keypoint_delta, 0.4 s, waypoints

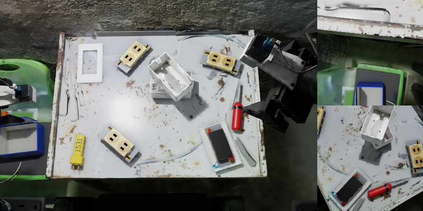R 164 569 219, -51 82 28, 48 0 87, 95. L -375 799 261, 40 91 9, 9 6 -99, 60. Camera 1504, -3 95 31, 100 3 0

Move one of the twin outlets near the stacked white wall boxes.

R500500500500500500500500500 L654464487457487429555495417
